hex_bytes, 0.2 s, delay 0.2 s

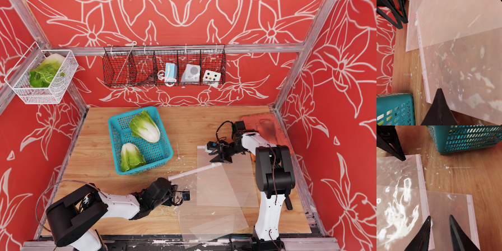R 103 862 472, -72 69 2, -5 -8 100, 34. L -71 896 342, 46 66 59, 4 65 -76, 0. Camera 913, -1 79 61, 100 1 0

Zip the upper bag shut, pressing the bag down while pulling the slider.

7FE803803800800800A2D8027F88087F87FF7F4FFF
